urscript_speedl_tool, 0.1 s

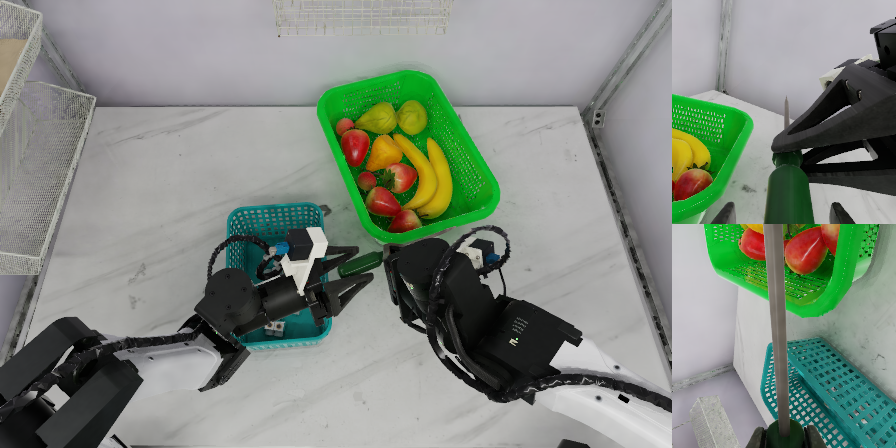R 83 593 270, -30 60 74, 23 80 -56, 20. L 36 602 258, 92 -4 39, 37 -20 -90, 45. Camera 799, 1 88 48, 100 -1 0

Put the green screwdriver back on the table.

speedl(in_tool([0.000, 0.000, 0.000, 0.00, 0.00, 0.00]), a=5) # right
rq_move(255) # right
speedl(in_tool([0.013, 0.005, -0.114, -0.04, 0.04, 0.02]), a=5) # left
rq_move(127) # left
